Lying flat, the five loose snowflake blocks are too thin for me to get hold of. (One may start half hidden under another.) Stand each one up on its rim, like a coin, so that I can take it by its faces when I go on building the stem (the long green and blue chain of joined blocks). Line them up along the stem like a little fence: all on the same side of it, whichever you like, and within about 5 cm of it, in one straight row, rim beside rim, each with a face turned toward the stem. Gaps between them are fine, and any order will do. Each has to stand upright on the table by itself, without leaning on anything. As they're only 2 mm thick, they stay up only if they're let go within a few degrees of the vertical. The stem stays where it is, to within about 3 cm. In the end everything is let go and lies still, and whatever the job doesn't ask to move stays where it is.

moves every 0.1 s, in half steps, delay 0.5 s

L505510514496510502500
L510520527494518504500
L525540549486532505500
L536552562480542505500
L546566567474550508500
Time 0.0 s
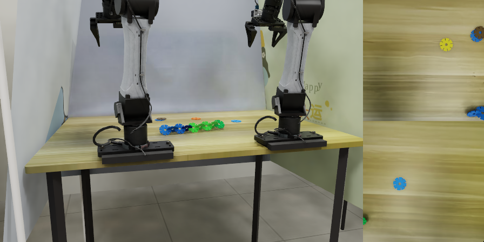C513 R576495548490590542597500523095 L444495518492590544598498522095

L548568567472552508500
L548564561473554510500
L547562555471554510500
L545564549469554512492
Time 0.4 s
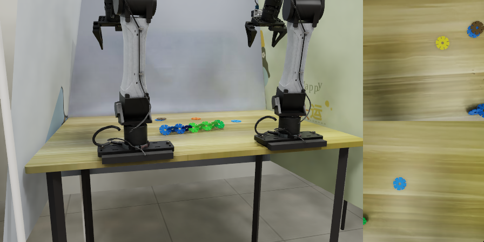C513 R576495548490590542597500523095 L447499522496592540599499512095

L543566546467554514492
L541566542467556516485
L536564540467556518489
L534562538469556520484
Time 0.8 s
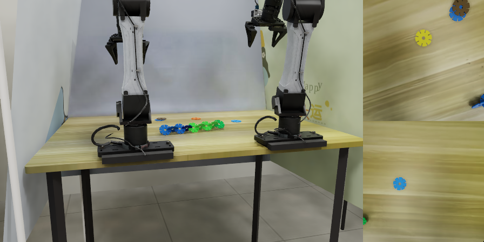C513 R576495548490590542597500523095 L455512533503597523599500484095

L532562536469556522489
L528562532471556526486
L526562533472556528491
L522562533474556530495
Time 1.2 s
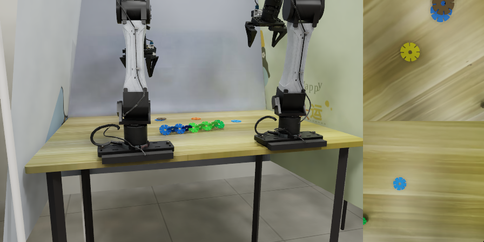C513 R576495548490590542597500523095 L463524544502600508590502457079

L520562535476556529500
L518566541484554531500
L519570547490554531500
L516576527486546529500
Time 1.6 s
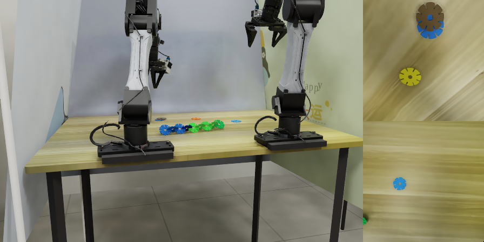C513 R576495548490590542597500523095 L470535554492600498574504433060

L513580511483540525500
L504566492481526519500
L497552480481516513500
L493532486488506507500
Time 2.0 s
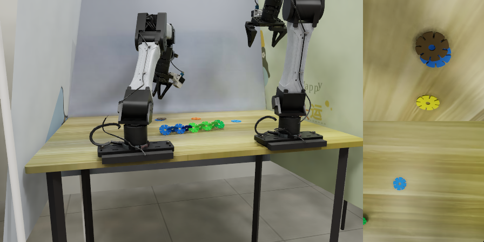C513 R576495548490590542597500523095 L476546563478597495552507415058

L496520496494502502500
L496514498
L496514494494500502500
L497514490492500502500
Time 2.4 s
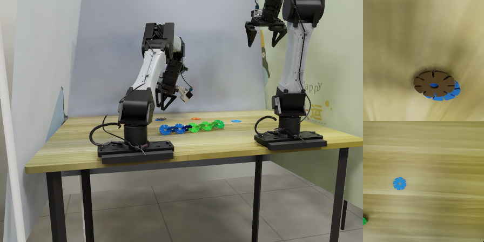C513 R576495548490590542597500523095 L479557566467594495535507406058

L497512490492500502500
L497512488492500502500
L495512488492500502500
L495510488492500502500
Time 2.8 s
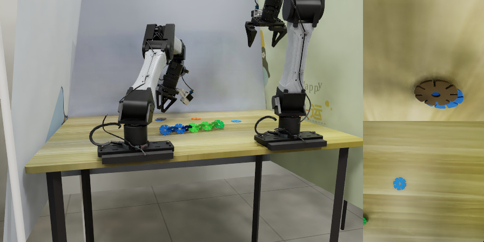C513 R576495548490590542597500523095 L479559566467594496533507406058

L495510488492500502500
L497510486492500502500
L497510486492500502500
L497510486492500502500
L495510484490500503500
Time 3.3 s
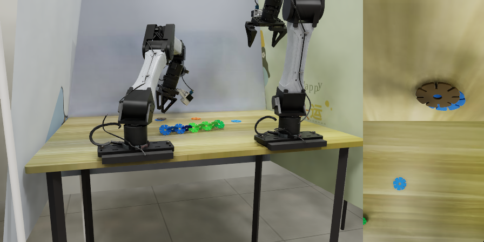C513 R576495548490590542597500523095 L479559567467594496533508406058

L495510484490500503500
L495510484490500503500
L495520476482506503500
L494530468476510503500
L494542466474508504500
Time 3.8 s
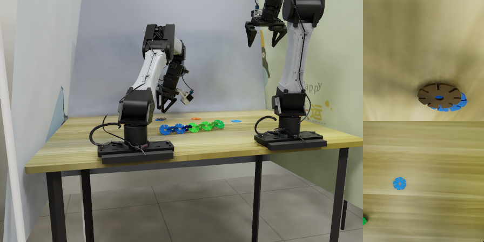C513 R576495548490590542597500523095 L479559567467594497533508406058

L494546464472506504500
L492542466476504505500
L494534466478502503500
L494526470480502503500
L494526468480500503500
L494532468480500503500
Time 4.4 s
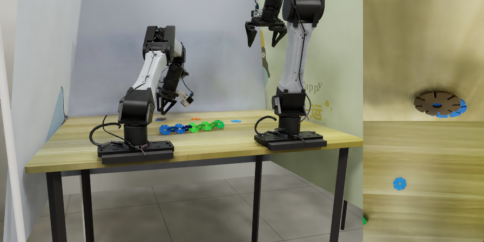C513 R576495548490590542597500523095 L479562566467594494530505405058

L496532466480500503500
L496534466480500503500
L496538466478500503500
L496538466478500503500
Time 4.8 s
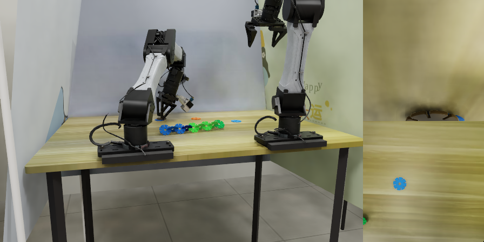C513 R576495548490590542597500523095 L479566565466593491529501404058

L496538466478500503500
L494530468480500503495
L494524470482500503495
L494522472484500503490
L496520474484500501490
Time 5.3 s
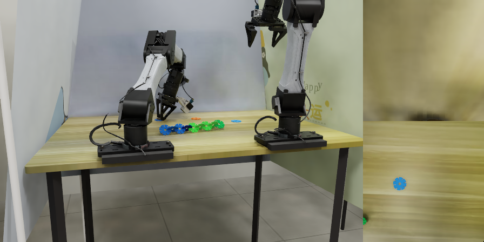C513 R576495548490590542597500523095 L479567565466593490529500404058

L496516474486500501490
L497514476486500501490
L499508480490500501490
L499500486494498500490
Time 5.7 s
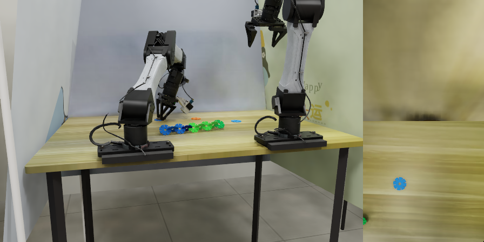C513 R576495548490590542597500523095 L479567565465593489529500404052

L499500486494498500490
L499500486494498500495
L499500486494500500495
L499500486494500500495
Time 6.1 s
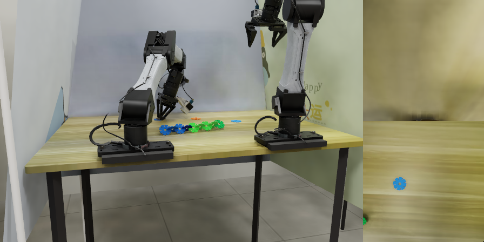C513 R576495548490590542597500523095 L479567564465593489529499404039

L499500486494500500505
L499500486494500500500
L499500486494498500500
L499500486494498500500
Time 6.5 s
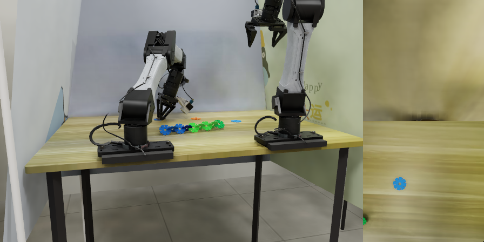C513 R576495548490590542597500523095 L479567564465593489529499404038

L499500486494498500500
L497500486494498500500
L497500486494500500500
L497500486494500502500
L499500488494500502500
L497500488
L497500488
L497500488
L503484482492494496500
L506466474492490492500
L528448498509476479500
L548432527530464466500
L564424524540454458500
L571420510543450453500
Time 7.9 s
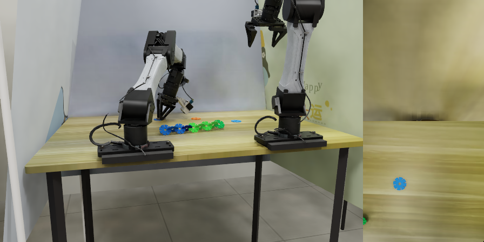C513 R576495548490590542597500523095 L479567564465593488529499404038

L578428491541448451500
L586442491543448451500
L590454493545446451500
L592458495547446453500
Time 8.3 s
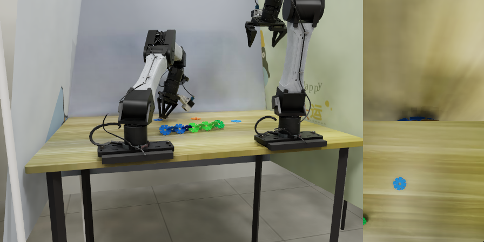C513 R576495548490590542597500523095 L482564562473595486538497408038

L594456496549444453500
L592450501553444455500
L586446499558442459500
L582444501560440460500
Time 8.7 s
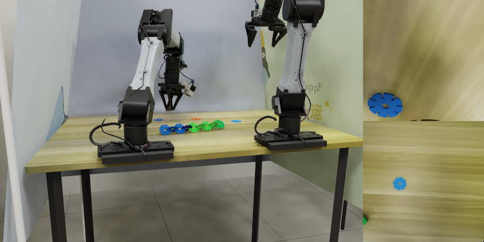C513 R576495548490590542597500523095 L490555555494600496560500420038

L578444499562436462500
L572442502562434464500
L566444498562432468500
L562442496564430468500
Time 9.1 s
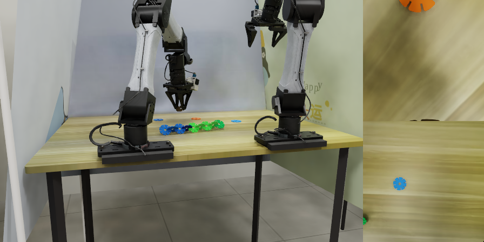C513 R576495548490590542597500523095 L501553545509599512578500437038

L558446491564430470500
L549448485564428472500
L541460480563428480500
L530472472559430488500
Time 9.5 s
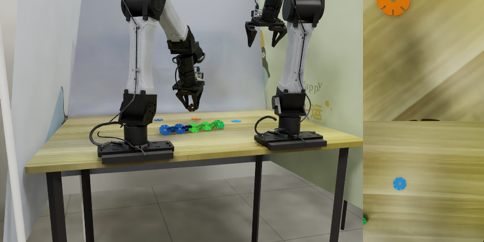C513 R576495548490590542597500523095 L512551534515593535591501458038

L528468472562432490500
L526468472562434494500
L524466471562440498500
L528456472564444500500
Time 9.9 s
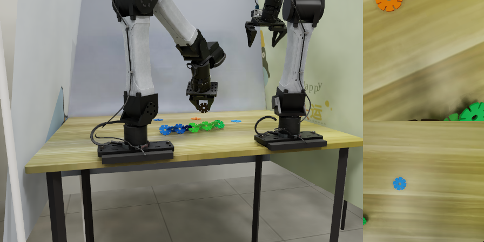C513 R576495548490590542597500523095 L522550524509582557598501482038

L509458487552458499500
L490462503538472500500
L477462511528482498500
L487466517522488499500
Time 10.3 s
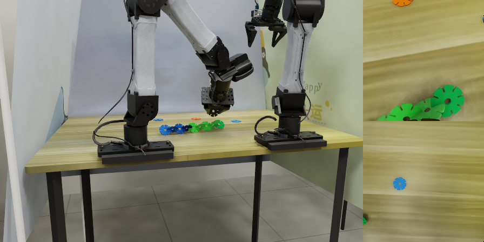C513 R576495548490590542597500523095 L529551514493567574600505506038

L495470516516492499500
L501474514514496499500
L503476514514496499500
L505476516514498499500
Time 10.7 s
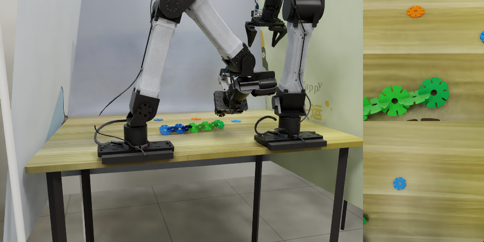C513 R576495548490590542597500523095 L533550510480553582597502523038

L505476516512498499500
L505476514512498499500
L505476514512498499500
L505478514512498499500
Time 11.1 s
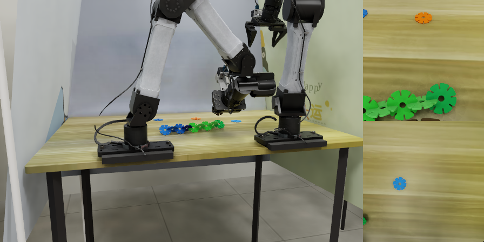C513 R576495548490590542597500523095 L532549510477551583597501526038

L505476514512498499500
L505478514512498499500
L505478514512498499500
L505476514512498499500
L497482510512496501500
L480496499516494501500
L455512487518490505500
L430526474523488509500
L420528469527488510500
L426520472529490508500
L447502485526494502500
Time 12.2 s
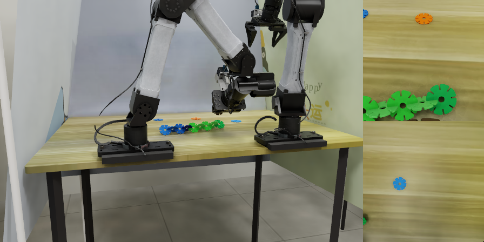C513 R576495548490590542597500523095 L531549510477550583596500526038

L474488498522498499500
L492482504516500499500
L502480506514502501500
L502482506512502503500
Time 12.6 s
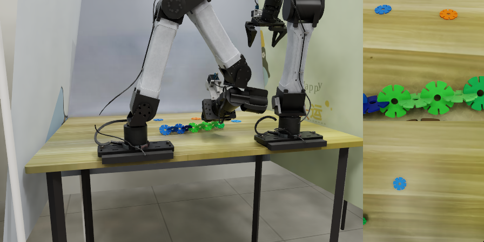C513 R576495548490590542597500523095 L520555505470545584595503532038

L502482506510504505500
L504482506510504505500
L504482506510504505500
L504482506510504505500
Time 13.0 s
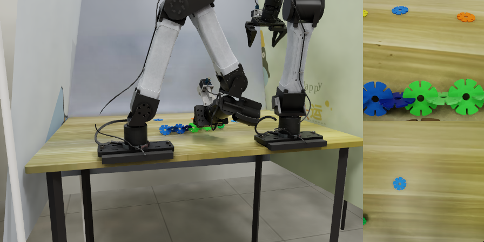C513 R576495548490590542597500523095 L515557503467541585593500536038

L504484506510504507500
L504484506508504508500
L504484506508504508500
L506484506508506508500
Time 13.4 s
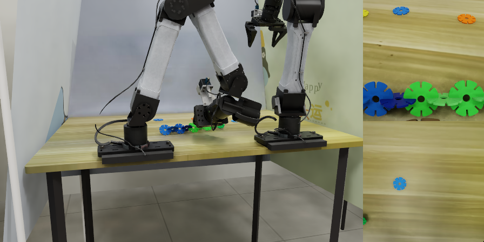C513 R576495548490590542597500523095 L515557503467541585593499536038

L506484506508506506500
L506484506508504508500
L513490511514506503500
L521496515520508503500
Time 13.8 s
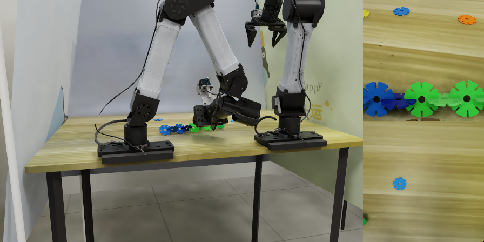C513 R576495548490590542597500523095 L515557503467540585593499537038

L519510515520508505500
L513522513516508507500
L506524508510506507500
L500524506506504506500
L500518504504502506500
L498514502502502506500
L500510502
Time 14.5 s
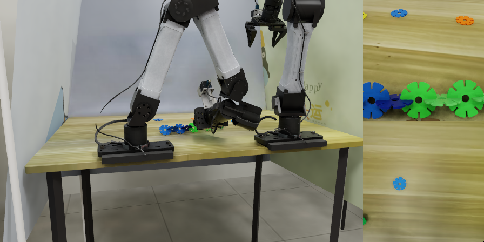C513 R576495548490590542597500523095 L515559504467537587594500535038

L500506500500500502500
L502500502
L506494502502500498500
L506494502
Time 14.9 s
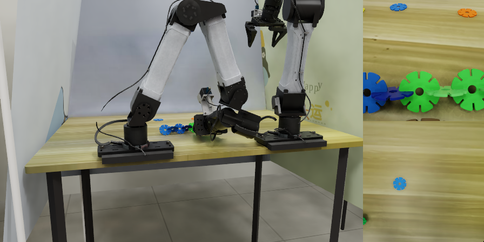C513 R576495548490590542597500523095 L515563504467536587594501535038

L506496502
L506496502
L506496502
L506496502
L506496502
L506496502
L504496502
L504496502
L502496502
L502496502
L502496502
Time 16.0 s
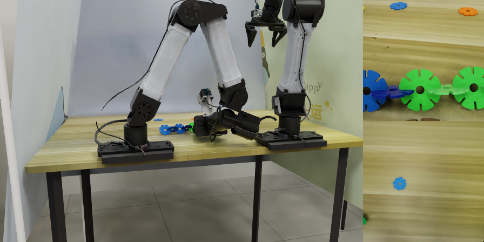C513 R576495548490590542597500523095 L515564504467536587594501535038

L502496502
L502496502
L502496502
L502496502
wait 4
L500496502502502502514
L502494502504502502513
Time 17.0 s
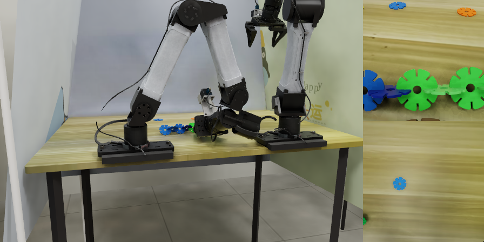C513 R576495548490590542597500523095 L515564504467536587594500535038

L504492504504502504508
L504490504506504504500
L510484491499514512500
L515480479491526523500
L525458475483538515500
L529442476474544504500
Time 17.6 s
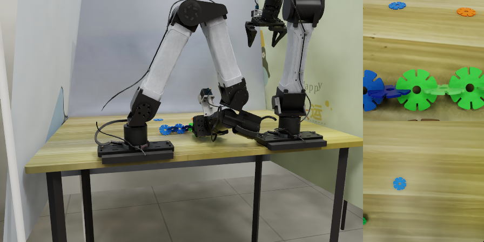C513 R576495548490590542597500523095 L515564504467536587594500535050

L518444499466542496500
L511458515460542496500
L502484530456546503500
L500500534452554507500
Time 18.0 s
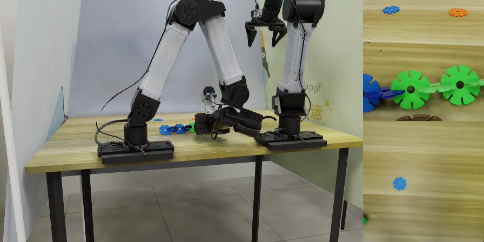C513 R576495548490590542597500523095 L517561503472536589596505528050

L500504538452564507500
L502500542452570505500
L495498552452570505500
L491496557454570507500
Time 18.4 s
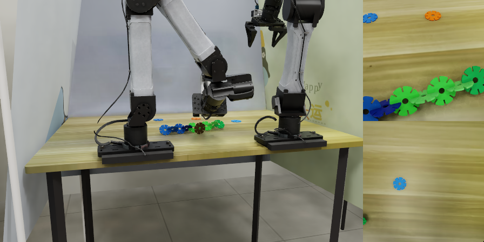C513 R576495548490590542597500523095 L517548504491552585600503509050

L488494563454568507500
L486492565456568507500
L480500563455566511500
L473504558455564511500
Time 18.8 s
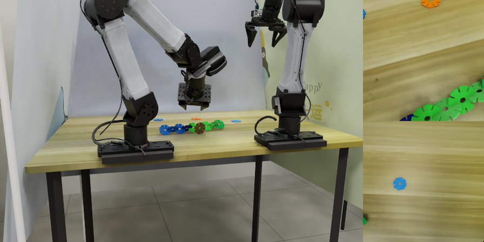C513 R576495548490590542597500523095 L509547511501569573599506492050

L471502558455562513505
L465502556457558513505
L461502556457556517505
L455506555457554521500
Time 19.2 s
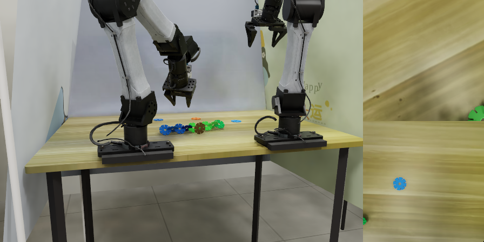C513 R576495548490590542597500523095 L499547523508585552595508471050

L455506553459554524500
L453508551461554526500
L449512551464552530500
L447516551466550532500
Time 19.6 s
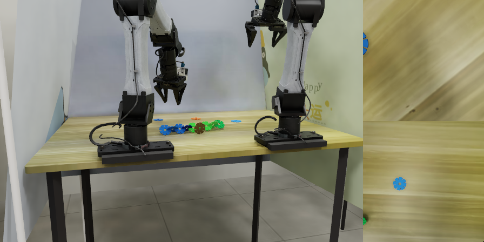C513 R576495548490590542597500523095 L491546536507596528585508448055

L451522551470548536500
L455526551474548538500
L465534550480548537500
L475540554486546539500
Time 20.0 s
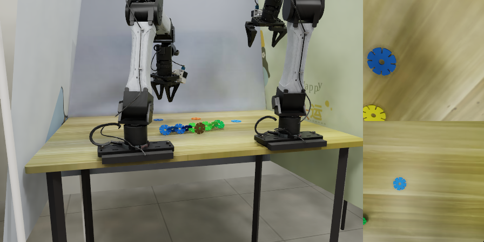C513 R576495548490590542597500523095 L484545548499600509569507428056

L488558537486540533500
L504572528487532525500
L508574508487522515500
L508568502488514509500
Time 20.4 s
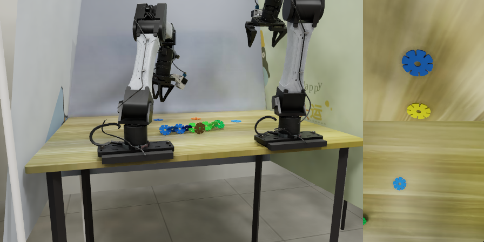C513 R576495548490590542597500523095 L477547559481598500550509414056

L506544502494504500500
L506528502498498494500
L508524502498498492500
L510524503500498492500
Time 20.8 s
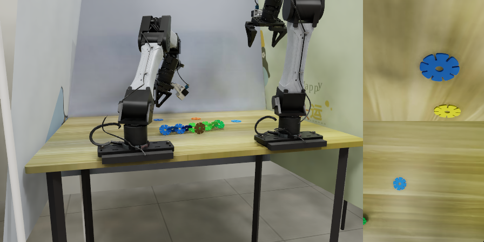C513 R576495548490590542597500523095 L474554564465594497532509406056

L512524503498498492500
L512524503500498492500
L512524503500498494500
L512524503498500494500
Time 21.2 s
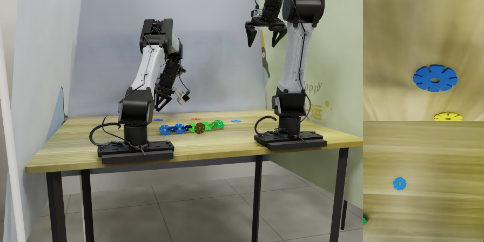C513 R576495548490590542597500523095 L474557563462592495528507404056

L512524503500498494500
L512524503500498492500
L512524503498498492500
L512524503498498492500
L512524503500498492500
L512524503500498494500
L512524503500498494500
L512528501498494494500
L512534501496490492500
L512540499494482492500
L512546497494478492500
L510548493492474494500
L510544491492474494500
L508538494494478494500
L508534492494480492500
L506528492496486492500
L506526498496488492500
